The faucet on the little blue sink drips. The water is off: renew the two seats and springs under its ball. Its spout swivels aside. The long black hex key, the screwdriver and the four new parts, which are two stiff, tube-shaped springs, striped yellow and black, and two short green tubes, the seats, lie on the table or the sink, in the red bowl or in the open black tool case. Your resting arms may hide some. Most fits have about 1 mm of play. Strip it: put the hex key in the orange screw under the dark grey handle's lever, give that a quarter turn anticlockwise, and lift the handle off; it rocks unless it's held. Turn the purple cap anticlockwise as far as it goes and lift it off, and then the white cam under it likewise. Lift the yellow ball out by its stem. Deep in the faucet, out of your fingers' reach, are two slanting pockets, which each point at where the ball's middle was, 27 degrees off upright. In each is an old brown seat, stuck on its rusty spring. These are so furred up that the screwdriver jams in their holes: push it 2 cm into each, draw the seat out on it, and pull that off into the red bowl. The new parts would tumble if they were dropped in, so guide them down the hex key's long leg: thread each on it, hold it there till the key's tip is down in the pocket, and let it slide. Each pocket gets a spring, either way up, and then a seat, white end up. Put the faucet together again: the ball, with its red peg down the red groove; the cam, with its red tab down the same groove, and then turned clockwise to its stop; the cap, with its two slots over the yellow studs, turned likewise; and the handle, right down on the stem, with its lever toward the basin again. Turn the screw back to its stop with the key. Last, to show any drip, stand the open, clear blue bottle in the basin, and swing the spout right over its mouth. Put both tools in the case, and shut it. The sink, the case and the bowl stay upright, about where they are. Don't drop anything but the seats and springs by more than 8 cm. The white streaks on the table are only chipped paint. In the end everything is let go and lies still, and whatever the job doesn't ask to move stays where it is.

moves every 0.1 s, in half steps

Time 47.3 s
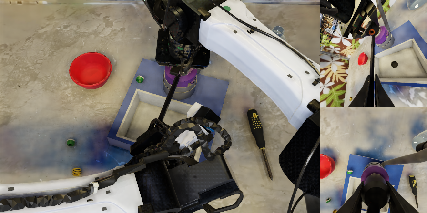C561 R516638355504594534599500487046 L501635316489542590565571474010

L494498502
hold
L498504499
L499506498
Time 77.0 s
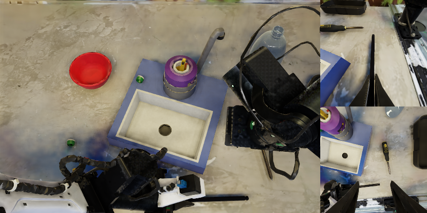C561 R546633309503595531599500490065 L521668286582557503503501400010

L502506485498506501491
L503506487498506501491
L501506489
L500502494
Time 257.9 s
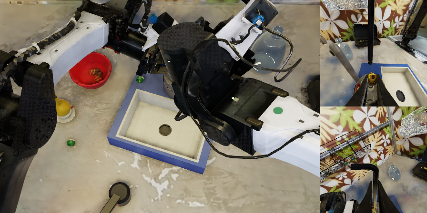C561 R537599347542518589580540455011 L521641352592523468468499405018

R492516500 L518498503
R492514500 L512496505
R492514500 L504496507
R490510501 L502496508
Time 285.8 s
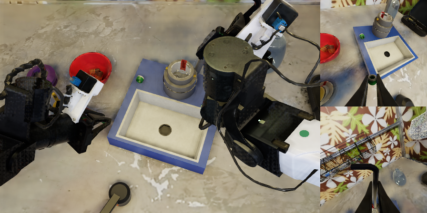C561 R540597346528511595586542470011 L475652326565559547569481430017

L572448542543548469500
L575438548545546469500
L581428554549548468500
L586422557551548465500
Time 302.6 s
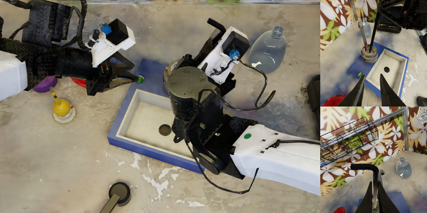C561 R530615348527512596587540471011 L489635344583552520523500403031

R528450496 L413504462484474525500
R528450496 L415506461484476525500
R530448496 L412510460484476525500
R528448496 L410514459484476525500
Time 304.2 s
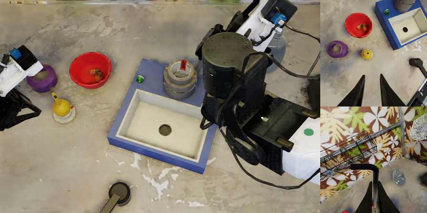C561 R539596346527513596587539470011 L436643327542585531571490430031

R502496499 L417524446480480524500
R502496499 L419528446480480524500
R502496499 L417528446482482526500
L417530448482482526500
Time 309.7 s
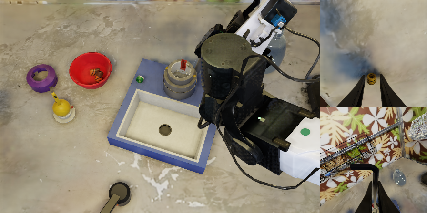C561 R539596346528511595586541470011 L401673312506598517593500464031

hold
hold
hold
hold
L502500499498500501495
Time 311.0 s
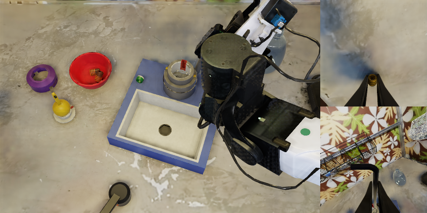C561 R539596346528511595586541470011 L401673312506598517594500465018

L498498501500500500495
L500498500500500500495
L501498502500500500495
L499498502500500500509
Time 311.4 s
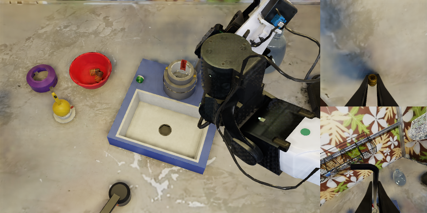C561 R539596346528511595586541470011 L401673312506598517594500465017

hold
hold
hold
R497500503501492498490 L497468497502498501500
R493500506500484494490 L498440492
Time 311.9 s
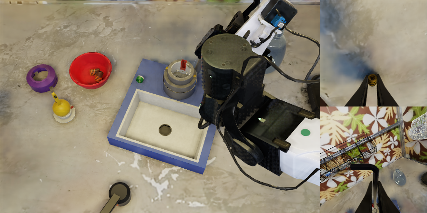C561 R539596346527511596586541471011 L401672312506598516594500465018

R491498511500478492490 L497412488
R489494511500480494490 L497422490
R483488515500476492490 L528444494509494493500
R473486516499472490490 L558468500513492488500
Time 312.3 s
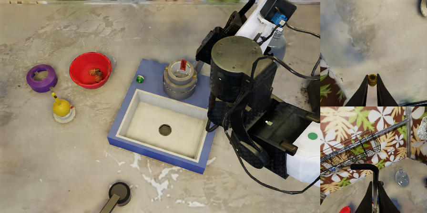C561 R537596347518512598590538479011 L401660313504598522594504466018

R469484517498468486490 L581472509520490484500
R466486518498464486490 L597476519528488482500
R463486516500462484490 L596480525532484481500
R463488516500464484490 L588482534534480480500
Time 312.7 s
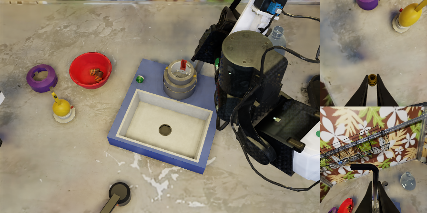C561 R533595349503512599594533493011 L415657313509594532595502469018

R459492516497462482490 L584482541536478480500
R457498518497462482490 L583478545538478481500
R457498518495464483490 L581478546538478481500
R457492518498462484490 L580474548539476483500
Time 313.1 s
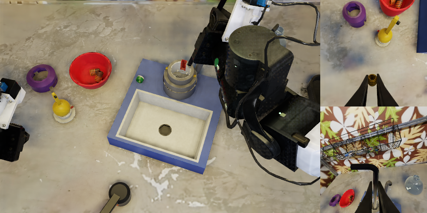C561 R528597350488516598596526507011 L430656317514588546597498474018

R455488519498462484490 L575472552541474482500
R458490520498462486490 L573470552541474482500
R455492519498462484490 L571468553543472482500
R455494519498462484490 L572462557545470481500
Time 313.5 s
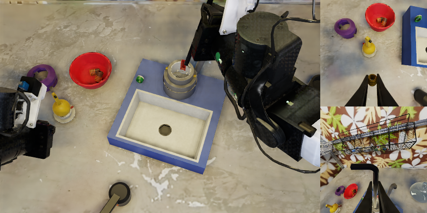C561 R524596352474519595595521522011 L444655321517579559598495479018

R455496517498462484490 L569460555545470481500
R455496517500462484490 L570458557545470481500
R455496517500460484490 L569462555545470481500
R457494516500462484490 L567462554544470479500
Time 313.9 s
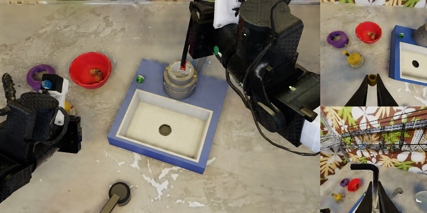C561 R518596354460523589592515537011 L457652326516568571599492485018

R457494516498462484490 L568460552546470479500
R458494514498460486490 L569454554547470476500
R460496513498462486490 L568452550547472476500
R460500513498460484490 L570446551549470476500
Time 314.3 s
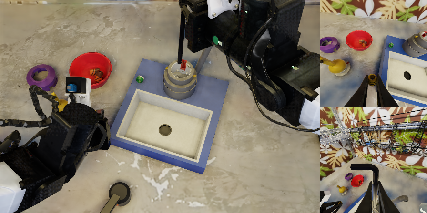C561 R514595356448528581585511551011 L469653330513556582599490491018

R458500512498460484490 L575436554551470473500
R460500511498460486490 L577430553550472472500
R461502511498460486490 L577426553552474469500
R463504510498460484490 L577428547552474469500
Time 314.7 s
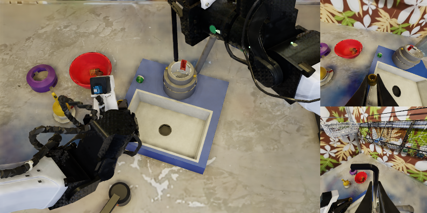C561 R508595357437533570576507565011 L483650335509540591599485497018

R463502510498462484490 L576432543548474472500
R465504508498462484490 L577434539548476472500
R465506508498460486490 L575434537548476470500
R469510507496460487490 L570440535544476473500
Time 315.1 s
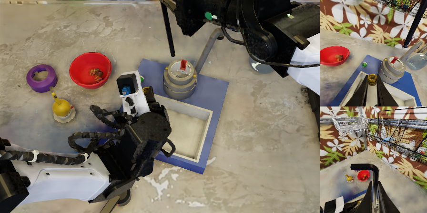C561 R503594359429538559565503576011 L497646341504522598597476501018

R471512506496462487490 L564444528541478476500
R471512502496466487490 L554448522538480479500
R473510499497470488490 L542454517533484483500
R479512498495474491490 L533460514527486486500
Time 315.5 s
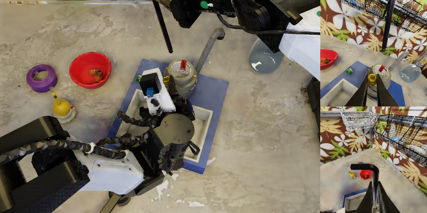C561 R499594360424542549554501584011 L507642345499506600595469503018

R483512498496476493490 L525466510522488488500
R485514500496480495490 L522470506518490489500
R484512502496478495490 L513480501512494492500
R483510505496478493490 L505486496509496495500
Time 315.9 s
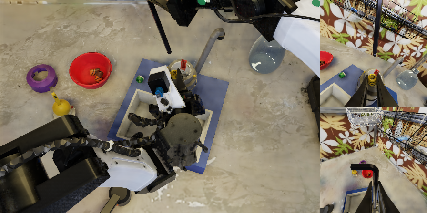C561 R497595359421546542547500588011 L510639347495499600593465505018

R481508505496476493490 L501492496506496498500
R480512503496474493490 L503494495
R481516499493474491490 L503498497
R487518497494478493490 L505498496
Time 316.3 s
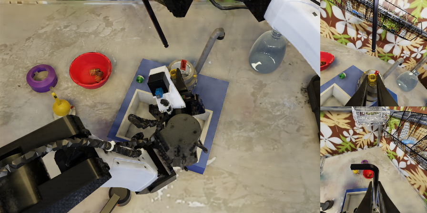C561 R494593361420548535539498592011 L510638347493498600593464505018

R493520496495484495490 L503498497
R498520494493488498490 L504498499
R498514499496490499490 L502496499
R496510501496492501490
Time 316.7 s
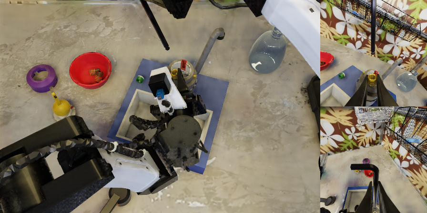C561 R493595360419550531536499593011 L510638346493497600593464505018

R497508505499492502490
R499510504499494502490
R501506504
hold
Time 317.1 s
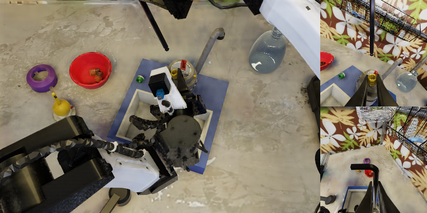C561 R493596360418550529533500594011 L510638346493497600593464505018

hold
hold
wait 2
R501502502 L496500516
R502506501 L492500529
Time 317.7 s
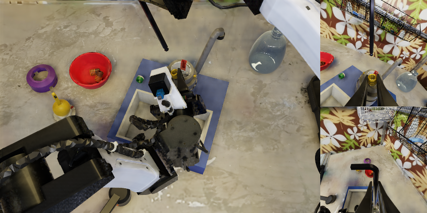C561 R493596360418550528533501595011 L510638347493497600593464505018

R504506501 L492500529
R506510498 L491502536
R508512498 L491506536
R507510496 L493506535
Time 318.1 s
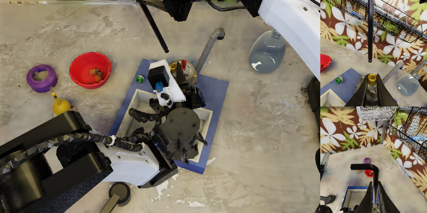C561 R493598361418550528533501594011 L510637350493496600593463506018

R507500496 L495508526
R507494494 L496508524
R509492493 L496506524
R509494493 L495504528
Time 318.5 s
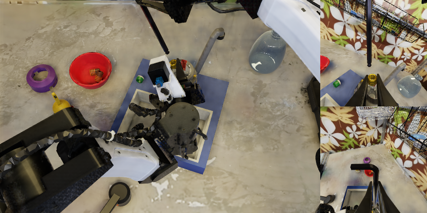C561 R494600361418551528533501594011 L510637353493496600593464505018

R510494491 L494504531
R508490492 L493506527
R507486490 L495508520
R507480490 L495508514
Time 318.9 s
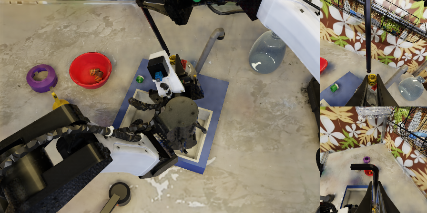C561 R494601361418551527533502594011 L509637355493496600593465505018

R507482488 L495506512
R507480488 L495504512
R507480488 L495504512
R507480490 L494502510
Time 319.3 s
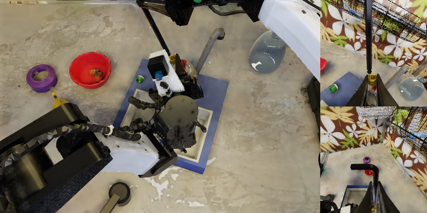C561 R494600360418550528533501594011 L509637356493497600593465505018

R504484493 L496502507
R503494497
hold
R501508502
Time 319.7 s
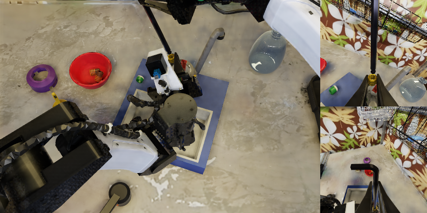C561 R495598360418549528533500594011 L509638357493497600593464505018

R499504502
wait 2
R501506502
R502512501
R504516499
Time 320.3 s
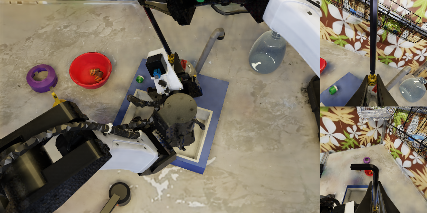C561 R495600360418550528533500594011 L509638357493497600593464505018

R506516498
R507508496
R507502496
R505498495
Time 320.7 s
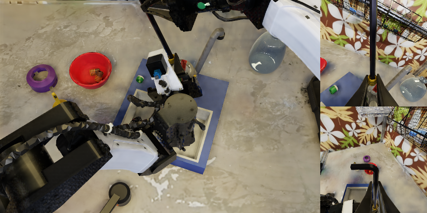C561 R496603360418551528533501594011 L509638357493497600593465505018

R501494496
R501492496
R501490496
R501492496
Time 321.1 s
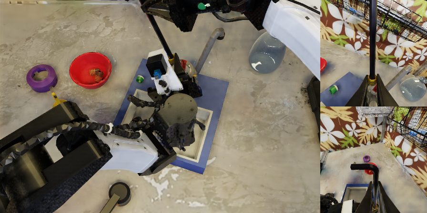C561 R496603360418550528533501594011 L509638357493497600593465505018

R501492496
R501492496
R499496498
hold
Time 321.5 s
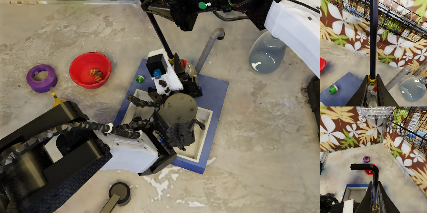C561 R496602359418549529533500594011 L509638357493497600593464505018

hold
R502508499
R504512499
R506516498
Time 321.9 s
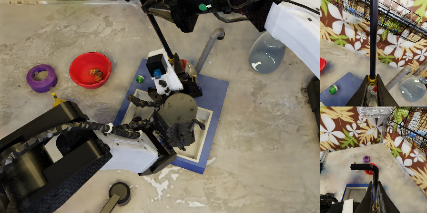C561 R497603359418550529533500594011 L509638357493497600593464505018

R506516498
R508516498
R506514498
R506514498
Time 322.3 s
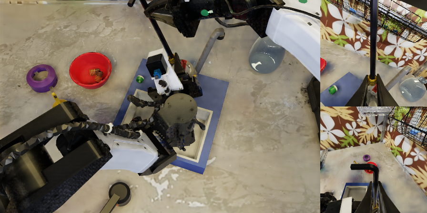C561 R498606359418550529533500594011 L509638357493497600593464505018

R506516498
R506516498
R506516498
R506516498
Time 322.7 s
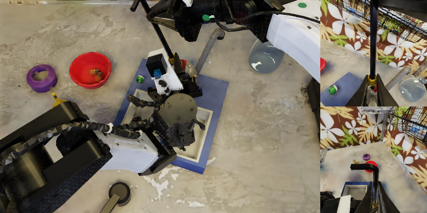C561 R499608359418550529533500594011 L509638357493497600593464505018

R506514498
R506514498
R506516498
R506516498
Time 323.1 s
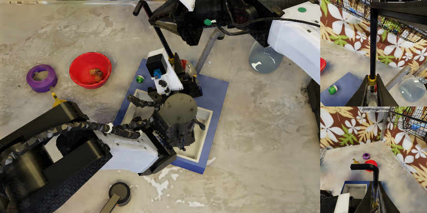C561 R500611358418550529533500594011 L509638357493497600593464505018

R506516498
R506516498
R506514498
R506516498
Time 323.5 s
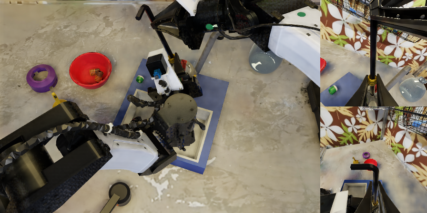C561 R501613358418550529533500594011 L509638357493497600593464505018

R508518498
R506516498
R506516498
R506516498
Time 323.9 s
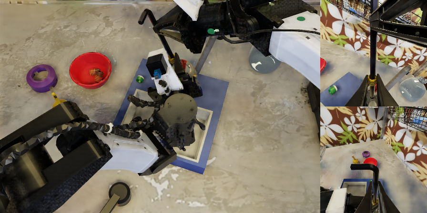C561 R502616358418550529533500594011 L509638357493497600593464505018

R505516496
R505516496
R505516496
R506516498
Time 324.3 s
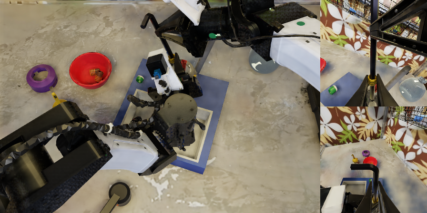C561 R503618357418549529533499594011 L509638357493497600593464505018

R506518498
R507518496
R505518496
R505516496
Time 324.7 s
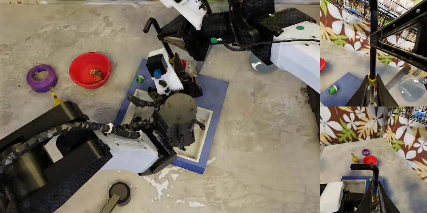C561 R504620357418549529533499594011 L509638357494497600593464505018

R505516496
R505516496
R505512496
R503508497
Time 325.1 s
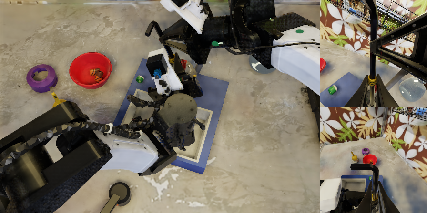C561 R504622357418549529533499594011 L509638357494497600593464505018

R501504498
hold
hold
hold
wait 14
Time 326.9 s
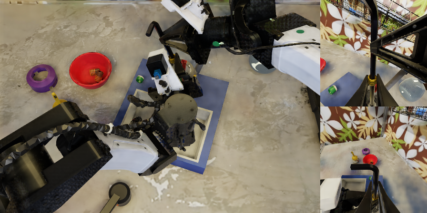C561 R505622357418549529533500594011 L509638357494497600593464505018

L500500500500498500514
L498500501500498500514
L500500500500498500509
R499496504
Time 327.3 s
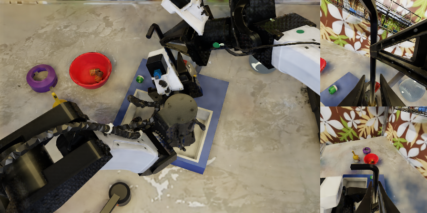C561 R505623356418550527533502595011 L509638357493497600593464505031

R497496505
R497496505
R497496505
R500496506
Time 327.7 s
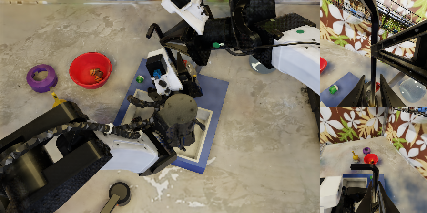C561 R505623356418550528533501595011 L509638356493497600593464506031

R504502505 L501492489489506499500
R505510503 L500484479479512498500
R504512501 L499484480479510500500
R506512500 L498486478475512499500
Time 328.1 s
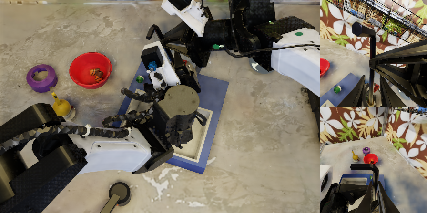C561 R505623356418549528533500595011 L507633355494503600593463507031

R506510500 L500508479471514502500
R508520498 L502510477471514502500
R508518498 L498504478475512499500
R508520498 L499500480479510498500
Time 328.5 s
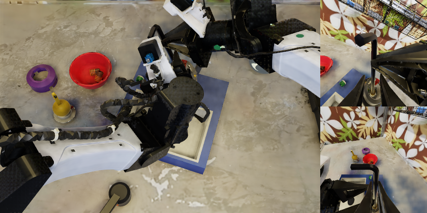C561 R505624357417548529533500594011 L507632353499516599594466506031

R507520496 L497498482481510497500
R507520496 L496496485480510495500
R505518496 L497494488484508494500
R505514496 L500494492490504494500
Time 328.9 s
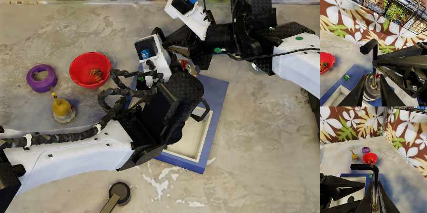C561 R506626356418549529533500594011 L506632350503525597594466505031

R507510496 L503494497495502495500
R508508498 L504494499
R506506498 L504492501
R506506498 L504492501
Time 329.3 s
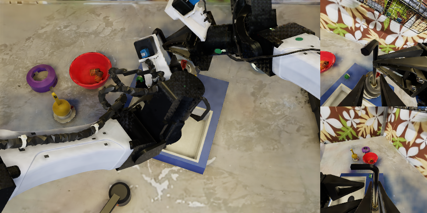C561 R506626356418549529533500594011 L506632350503526596594466506031

R506506498 L504492501
R506506498 L502492501
R505508496 L502492499
R503506497 L500492500
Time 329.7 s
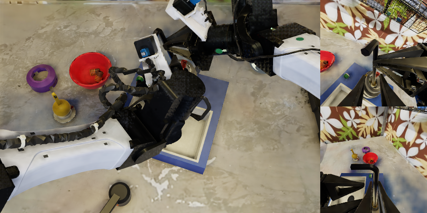C561 R506626356417548529533500595011 L507632350504527596594465506031

R503508497 L500492500
R502508499 L501494502
R502508499 L501494502
R502508499 L501494502
R502506499 L501494502
R502508499 L501494502
R502508499 L501494502
R502506499 L501494502
R502506499 L501494502
R502506499 L501494502
R502506499 L501494502
R500506500 L501494502
R500506500 L501494502
R500506500 L500496500
R500506500 L500496500
R500504500 L500496500
R500504500 L501496502
R498504501
R492502500498500499490
R488498501
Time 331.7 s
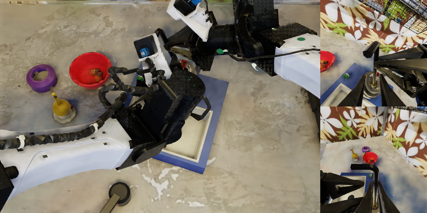C561 R507626356418549529533500594011 L506632350504527596594465506031

R484496502497502497490
R485494504
R484488502500500500490
R484482500 L504500499
